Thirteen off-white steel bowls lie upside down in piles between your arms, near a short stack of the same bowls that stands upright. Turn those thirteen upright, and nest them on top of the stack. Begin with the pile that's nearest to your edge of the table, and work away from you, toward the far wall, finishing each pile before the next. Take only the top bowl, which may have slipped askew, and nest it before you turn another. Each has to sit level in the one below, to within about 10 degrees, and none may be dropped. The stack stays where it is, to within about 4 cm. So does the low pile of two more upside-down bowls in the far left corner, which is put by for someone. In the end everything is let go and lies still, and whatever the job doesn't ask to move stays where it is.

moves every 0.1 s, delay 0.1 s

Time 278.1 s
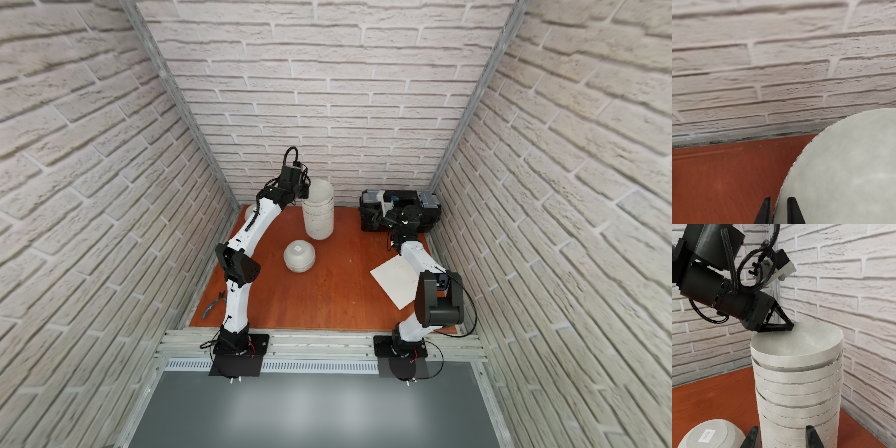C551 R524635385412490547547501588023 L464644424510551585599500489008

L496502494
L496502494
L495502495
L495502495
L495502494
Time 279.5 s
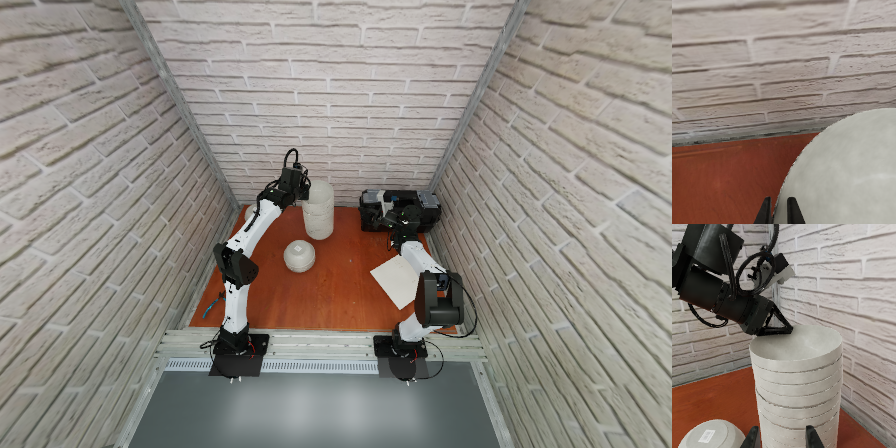C551 R524635384412490547547501588023 L463645423509551585599500489008

L499501498
L499501498
L499501499
hold
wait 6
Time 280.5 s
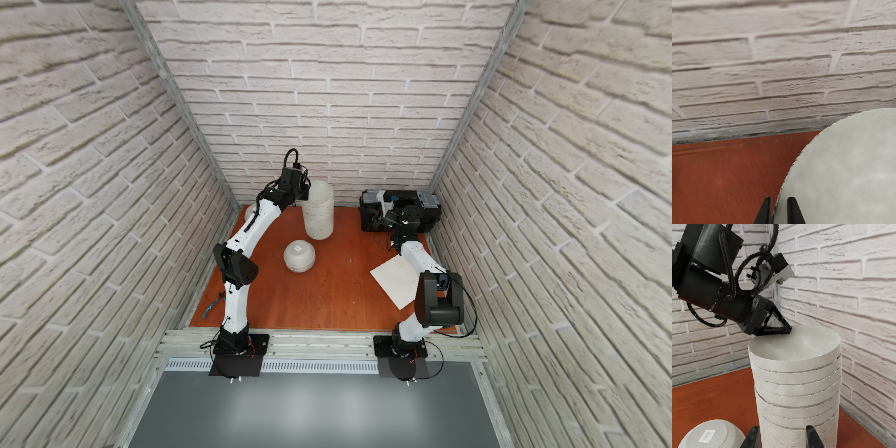C551 R524635384412490547547501588023 L463645423508552585599500490008

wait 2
L503501502
L504501503
L504501504
L504502505
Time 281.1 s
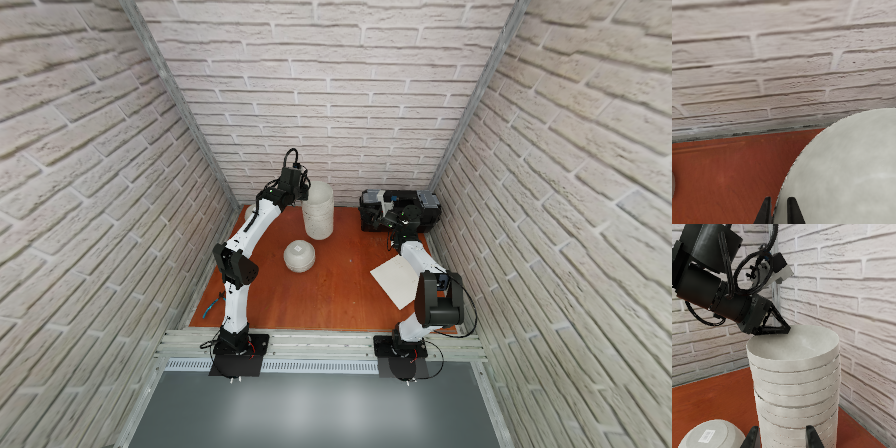C551 R524635384412490547547501588023 L462644422508553585599501490008

L504503506
L504505507
L504505507
L504505507
L505505507
L504505507
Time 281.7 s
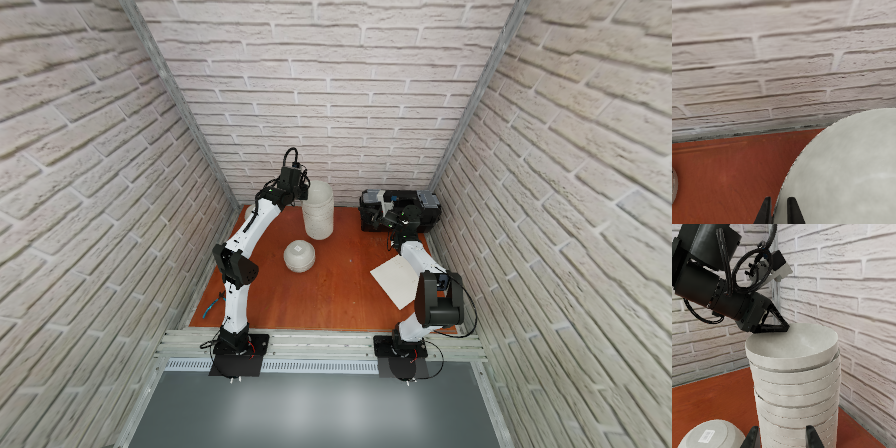C551 R524635384412490547547501588023 L462644422508553585600501490008

L504505506
L503503504
L502501502
L501501502
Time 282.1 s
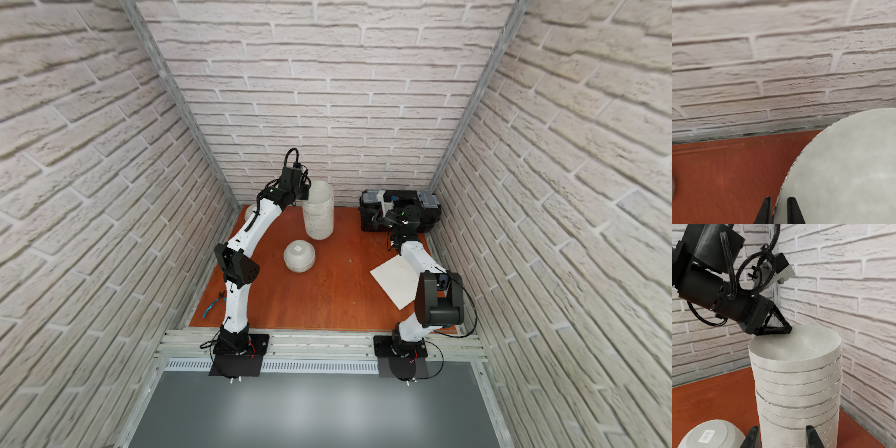C551 R524635384412490547547501588023 L463645423508552585599501490008

L501501502
L502501501
L502501501
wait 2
L497497491499500500540
L494494482497499501540
R500500502500501500500 L493482461494502504540
R501500503499502501500 L492466441492505507540
